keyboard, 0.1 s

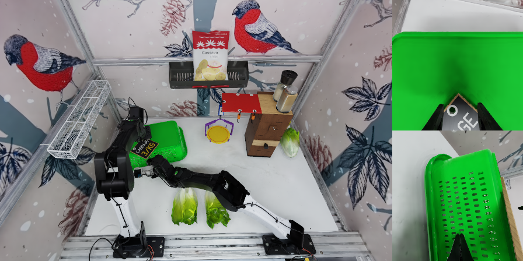R -262 835 506, -70 38 61, 2 -84 54, 0. L -293 752 616, -13 86 49, 97 1 24, 40. Camera 884, -1 75 66, 100 1 0

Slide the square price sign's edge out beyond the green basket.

L> r1
